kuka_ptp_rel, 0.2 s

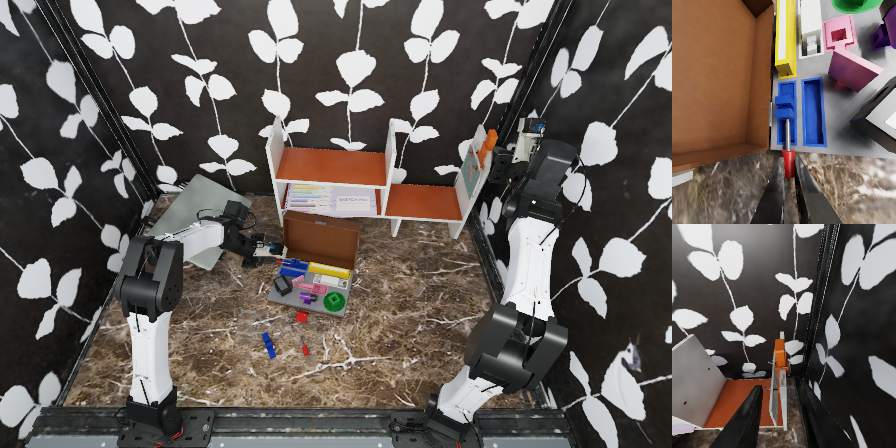R joints -24 95 98 -13 -20 -3, 492 -457 410, 98 -7 -16, -7 -100 -1, 39. L joints -12 125 89 -36 37 89, 437 109 35, 11 -65 -75, -94 18 -29, 12. Camera -131 -64 882, 65 -1 -76, 0 -100 2

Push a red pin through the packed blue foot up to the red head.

R: GRIP(40.0)
L: PTP_REL {A1 -0.11, A2 0.07, A3 -0.38, A4 0.85, A5 -0.36, A6 0.03}
L: GRIP(0.0)
